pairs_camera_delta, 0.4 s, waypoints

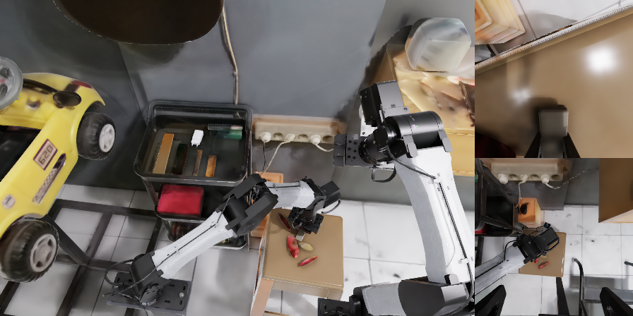R 276 -2 749, 8 15 99, 99 6 -9, 95. L 226 244 1149, 6 58 81, 87 37 -33, 20. Camera 920, -3 -61 -79

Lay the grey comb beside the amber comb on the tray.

R: position x=+0 y=+0 z=+0 | L: position x=-2 y=-20 z=-27 grip=-18
